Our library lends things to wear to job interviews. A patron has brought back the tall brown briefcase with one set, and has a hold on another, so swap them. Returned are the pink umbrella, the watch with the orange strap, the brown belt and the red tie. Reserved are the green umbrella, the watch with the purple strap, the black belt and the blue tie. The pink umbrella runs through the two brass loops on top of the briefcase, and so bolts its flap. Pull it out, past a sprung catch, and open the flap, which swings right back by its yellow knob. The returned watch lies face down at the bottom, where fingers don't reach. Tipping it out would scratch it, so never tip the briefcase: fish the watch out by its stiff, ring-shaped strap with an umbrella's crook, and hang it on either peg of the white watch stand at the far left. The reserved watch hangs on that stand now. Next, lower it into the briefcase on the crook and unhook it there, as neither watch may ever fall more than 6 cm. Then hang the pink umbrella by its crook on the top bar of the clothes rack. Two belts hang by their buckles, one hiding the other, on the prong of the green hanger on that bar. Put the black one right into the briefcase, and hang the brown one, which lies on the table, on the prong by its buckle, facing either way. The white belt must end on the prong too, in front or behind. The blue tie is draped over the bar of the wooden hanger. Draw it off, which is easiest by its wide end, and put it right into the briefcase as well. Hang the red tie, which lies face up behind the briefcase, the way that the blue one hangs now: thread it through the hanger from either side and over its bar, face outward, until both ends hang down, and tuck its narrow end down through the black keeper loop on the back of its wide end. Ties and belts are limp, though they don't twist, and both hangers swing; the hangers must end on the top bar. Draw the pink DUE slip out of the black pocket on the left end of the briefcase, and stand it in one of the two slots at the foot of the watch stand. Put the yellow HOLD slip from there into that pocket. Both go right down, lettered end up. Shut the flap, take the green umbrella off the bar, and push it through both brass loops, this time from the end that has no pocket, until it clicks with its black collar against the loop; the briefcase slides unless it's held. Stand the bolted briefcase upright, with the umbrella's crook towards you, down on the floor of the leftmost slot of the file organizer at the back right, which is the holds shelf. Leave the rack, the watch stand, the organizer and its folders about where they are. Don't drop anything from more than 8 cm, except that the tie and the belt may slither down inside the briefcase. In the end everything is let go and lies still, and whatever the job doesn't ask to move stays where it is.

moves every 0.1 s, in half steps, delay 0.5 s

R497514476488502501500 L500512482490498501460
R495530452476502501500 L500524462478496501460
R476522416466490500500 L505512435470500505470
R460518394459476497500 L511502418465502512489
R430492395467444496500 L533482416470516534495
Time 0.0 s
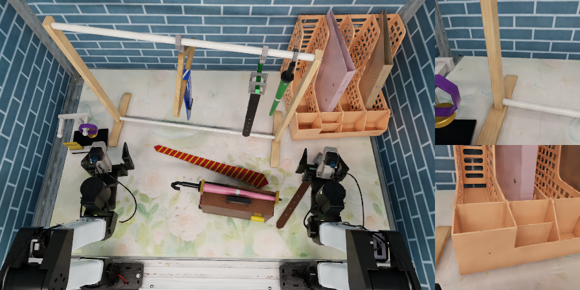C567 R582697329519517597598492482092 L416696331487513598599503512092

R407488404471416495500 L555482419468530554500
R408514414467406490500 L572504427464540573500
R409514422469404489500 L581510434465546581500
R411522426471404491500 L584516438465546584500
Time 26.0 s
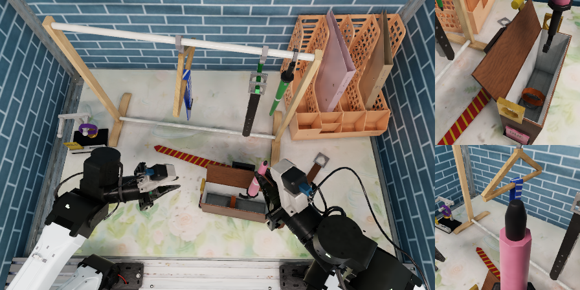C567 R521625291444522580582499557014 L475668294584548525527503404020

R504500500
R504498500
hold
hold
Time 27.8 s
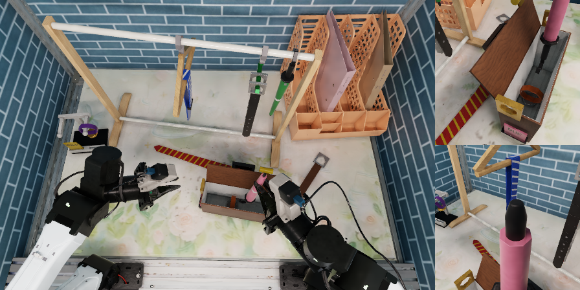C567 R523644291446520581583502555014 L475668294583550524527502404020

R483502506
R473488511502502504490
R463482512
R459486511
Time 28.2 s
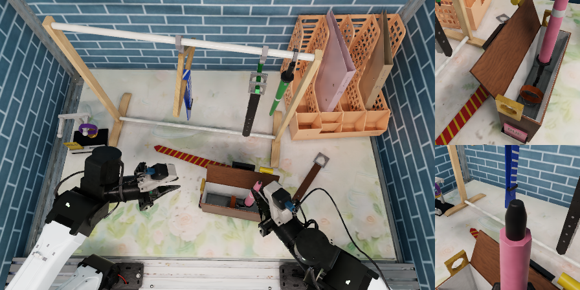C567 R523657291446521581583502555014 L475668294583550524527502404020

R465480508502500502490
R468474506502500504490
R482470502500500500490
R494474499498500496490
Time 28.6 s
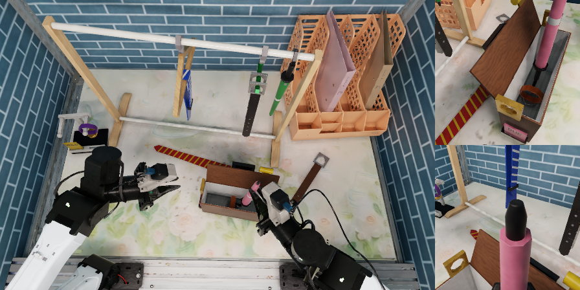C567 R520660291446520581583502555014 L475668294583550524527502404020

R502462500
R502458500497500494490
R502454500497498494490
R502454502497498494490
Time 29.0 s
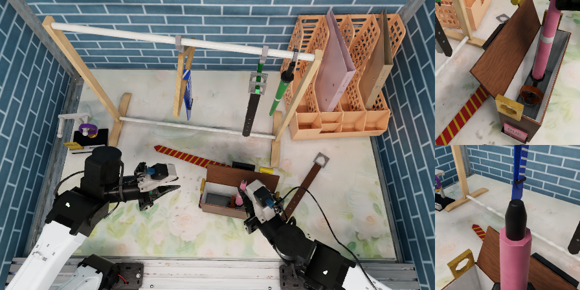C567 R515663292446523581583500556014 L475668294583550524527502404020

R504454496500498500490
R503454494502498504490
R503460494
R504464496
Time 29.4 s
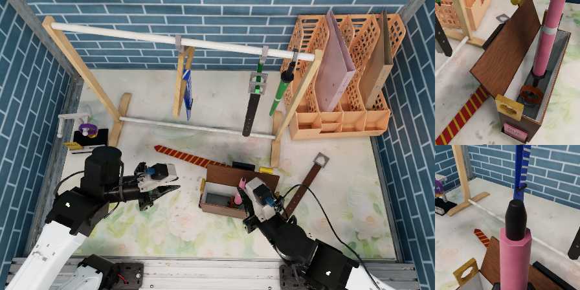C567 R514657292446523581583501556014 L475668294583550524527502404020

R504468498
R502472498
R502472496
R502472498
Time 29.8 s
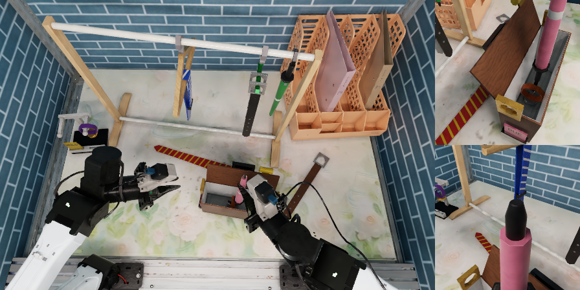C567 R515652292446523581583500556014 L475668294583550524527502404020

R502474498
R500484498
R500496498
hold
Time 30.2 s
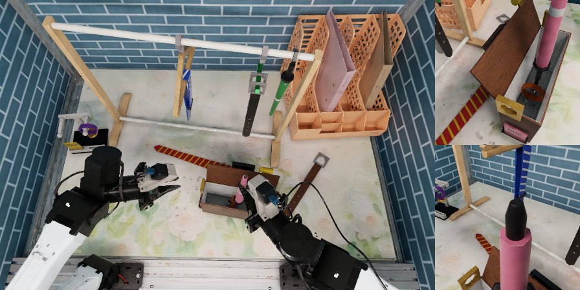C567 R515651292446523581583501556014 L475668294583550524527502404020

hold
hold
hold
hold
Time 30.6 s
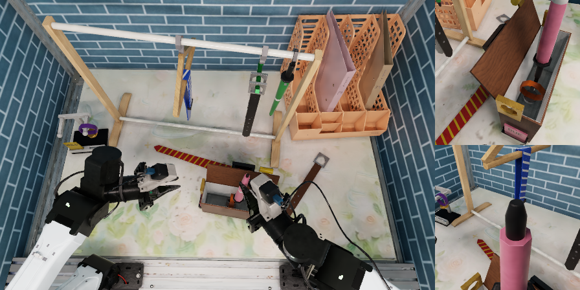C567 R515648292445520581583502556014 L475668294583550524527502404020

hold
R498494500499498494490
R496488500497496490490
R498466502497496488490
R498454504497498490490
R500444504497498490490
R502440502497500490490
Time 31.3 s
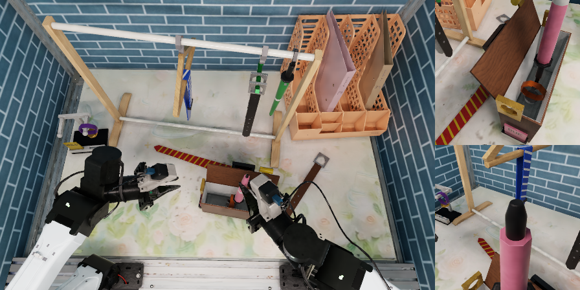C567 R515648291444521580582502557014 L475668294583550524527502404020

R502434502497500488490
R502432502495500489490
R500426504495500491490
R500426504497500490490
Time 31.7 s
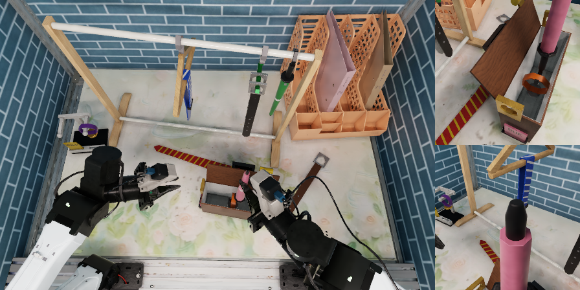C567 R515640291443522579582501558014 L475668294583550524527502404020

R479432492497478492490 L510482503506480483540
R458438481499456494490 L519464506512460468540
R447462476499440494490 L531470474515450456536
R440484471501430494490 L537474454516444448517
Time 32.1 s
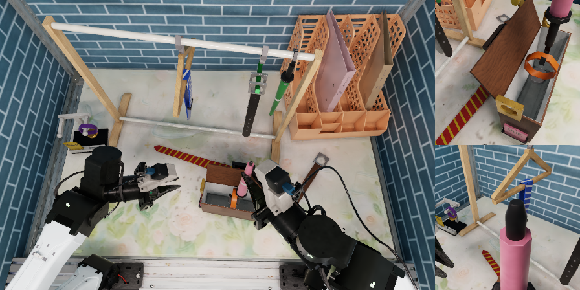C567 R515624291443521579581501558014 L475668294583550524527502404020

R441498473504428496490 L538492447507460459508
R441498473506426497490 L531502456501474470500
R447498478504430498490 L514502496498480484500
R452496483504434500490 L504514516496484496500
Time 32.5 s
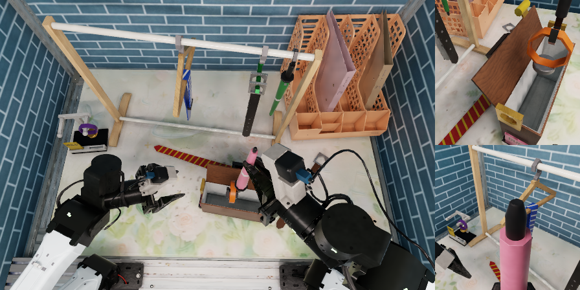C567 R513608291436519574576501566014 L478667292585543532533504406063

R465498492502452500490 L494510521496486500500
R476506499498468498490 L496510517496490500500
R484506498498480498490 L495506511498492498500
R492504497498488498490 L495504509498492498500
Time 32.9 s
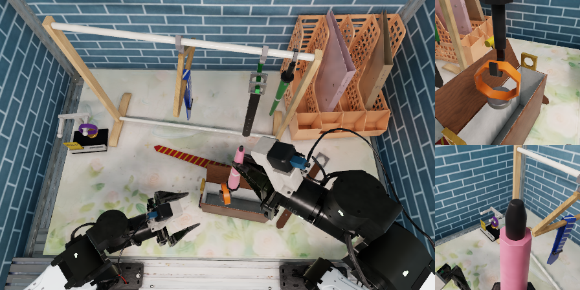C567 R507606290417520553554500584014 L486666277589525539540503408075

R494506497498492498490 L495504509498492498500
R494510501498494498490 L495502509500494498500
R496512504 L497502506
R497512506 L498504502
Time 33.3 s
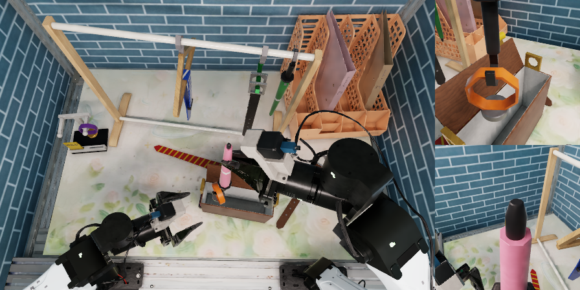C567 R502606291408520534535500594014 L487667278587526542543502410075

R495512507 L498506502
R494512505 L498508500
R498508502 L498506500
R500504500
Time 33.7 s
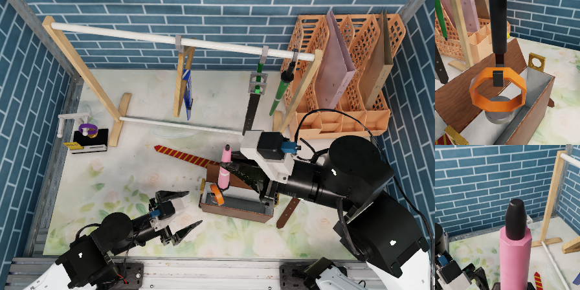C567 R502605289407519532532500595014 L486667279586525544545502411075

hold
hold
hold
hold
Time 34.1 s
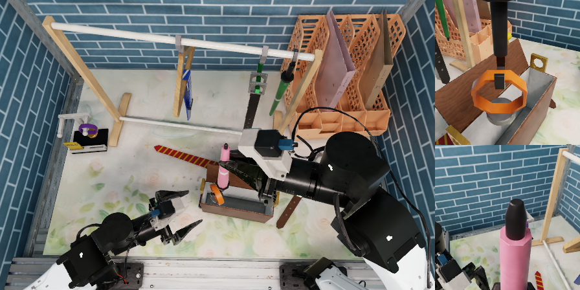C567 R502606290407520531531500595014 L486667279586525544546501411075

hold
L514488513504498496500
L529476525507494489500
L546482535507494489500
L557490540505496489500
L561494537503498492500
L562490535503500492500
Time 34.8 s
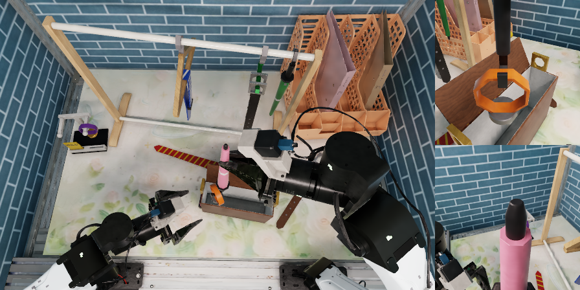C567 R502606290407521530531500595014 L486667279586525545546501411075

L553490524504502496500
L546486515504504498500
L531476507506504497500
L520472502506504497500
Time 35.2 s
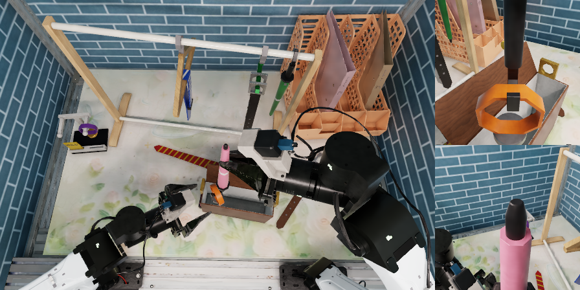C567 R502606290407521530531501595014 L492671285585525547548501412075

L514470500506502495500
L512472501506502495500
L512474501506502495500
L510474501506502495500
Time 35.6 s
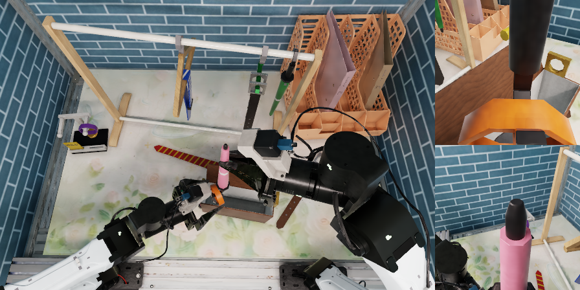C567 R502606290407521530531501595014 L499676289584529546548500412075

L510478499506502497460
L506486499504502498460
L502496500502500500460
L500498502500500500460
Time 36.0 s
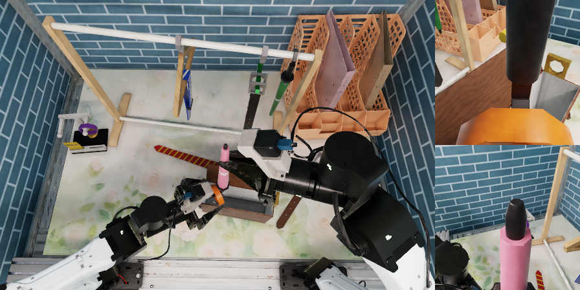C567 R502606290407521530531501595014 L500676289584529545547500412075

L500498502500500500460
L500498502500500500460
L494488497498500502490
L489478491497500506490
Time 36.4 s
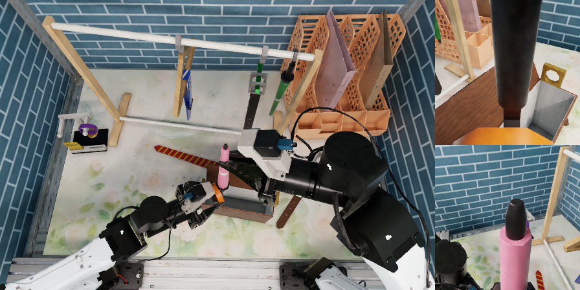C567 R502606290407521530531501595014 L501673289585527545547501412054

L489464489
L487456491498502502490
L472486483496502504490
L459522473493504507490
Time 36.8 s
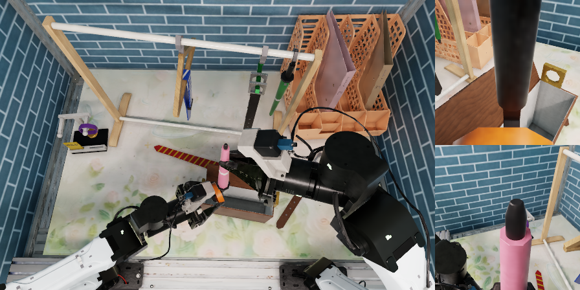C567 R502606290407521530531501595014 L501673289585527545547501412054

L437540459491504509490
L422548451489506511490
L415548457489500511490
L414544466491496509490
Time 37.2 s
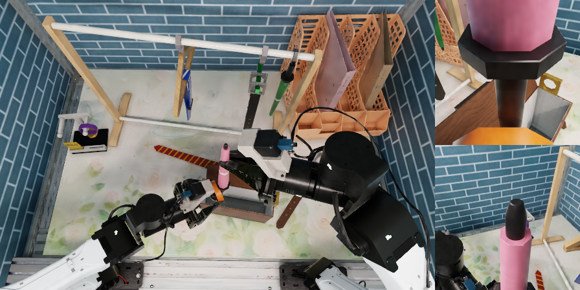C567 R502606290407521530531501595014 L501666288585527545546502411054

L405552493491482507490
L397560514489472507490
L387562537491460505490
L387558547492456503490
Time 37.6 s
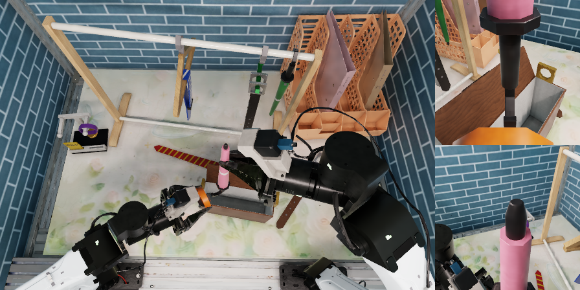C567 R502606290407521530531501595014 L491666284585527546547502412054

L385564551490456503490
L387564551490456503490
L389556553492460501490
L396550556496464500490
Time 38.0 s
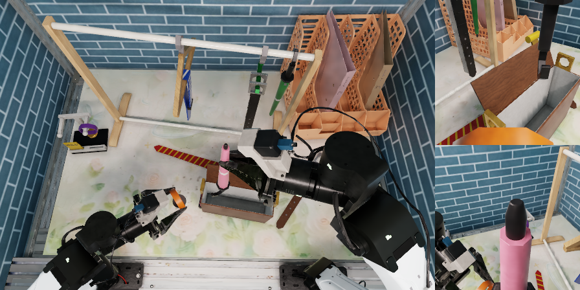C567 R502606290407521530531501595014 L475666285578524557559502419054

L393544554502468500490
L393538552506472499490
L391534547510474499490
L390528543512478501490
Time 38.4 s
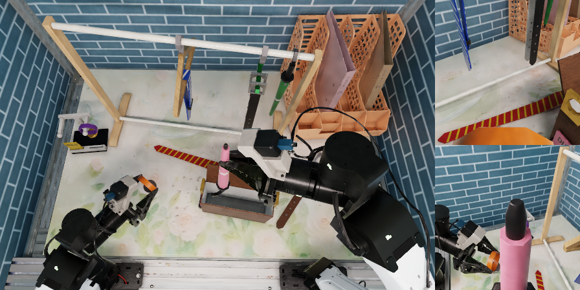C567 R502606290407521530531501595014 L454671296557525579581502441054

L388530539514480502490
L383530537515480504490
L380522540515480506490
L378508542517480510490
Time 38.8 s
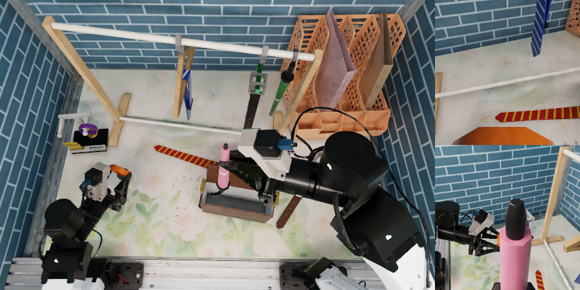C567 R502606290407521530531501595014 L432678306533526591594502466054

L380510540517480510490
L378510538515480508490
L381506536513478507490
L385510531510476503490
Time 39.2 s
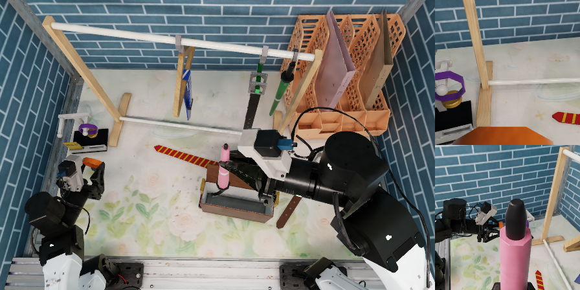C567 R502606290407521530531501595014 L409685314513527595599501486054

L424506523506484503490
L456506517504492504490
L485496508504498504490
L492494503
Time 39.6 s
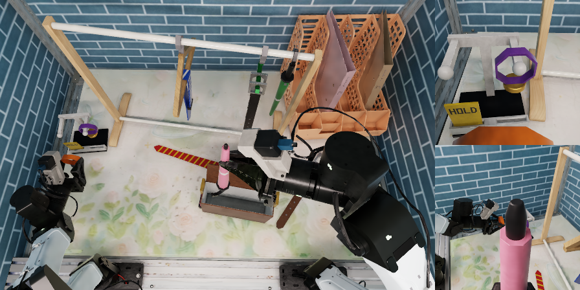C567 R502606290407521530531501595014 L387696320498530596600499502054

L498496498
L498496498
hold
hold
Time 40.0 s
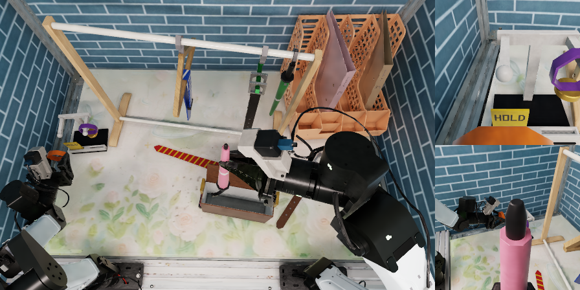C567 R502606290407521530531501595014 L375699324490529595600500510054

L496498517504498498490
L494498535504496496490
L494500555501494494490
L496498567501494494490
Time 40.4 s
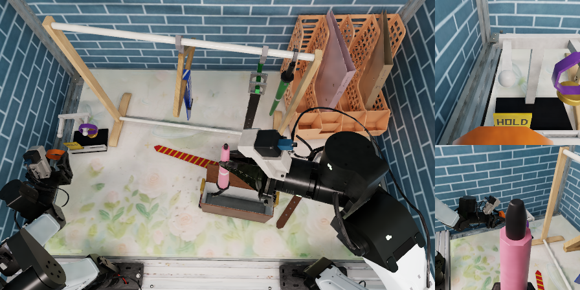C567 R502606290407521530531501595014 L375698324490528596599501510054

L496498571501496494490
L492502571501494494490
L496508569499496492490
L502512566497498492490
L502510550502498496490
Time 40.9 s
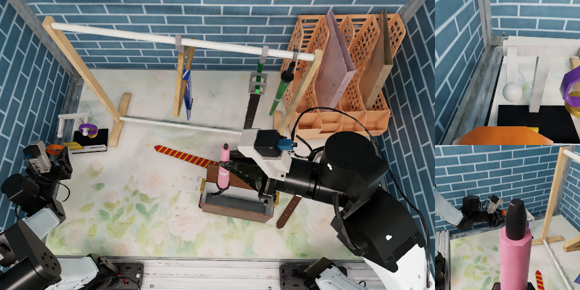C567 R502606290407521531531501595014 L374699330489527596599501511054

L502510536504498498490
L505534509499498494490
L510550497495498493490
L504530496498498496490
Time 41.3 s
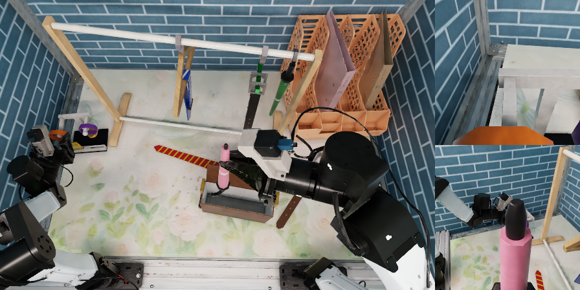C567 R502606290407521531531501595014 L373698342489527596599500511054

L498510498500498498490
L498502498502500500518
L502502498502500498518
L504504500500500498517
